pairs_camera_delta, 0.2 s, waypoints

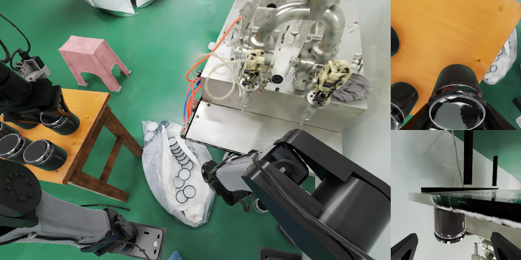R 240 113 555, 84 -27 47, -50 -73 46, 91. L -354 -37 454, 2 41 91, 97 -22 7, 62. Camera 582, -8 -49 -87

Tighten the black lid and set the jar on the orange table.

R: position x=+4 y=-1 z=-1 rotation rx=+0.3 ry=+0.3 rz=-0.9 grip=+1 | L: position x=-8 y=+1 z=+6 rotation rx=-1.4 ry=+1.5 rz=-0.2 grip=-16
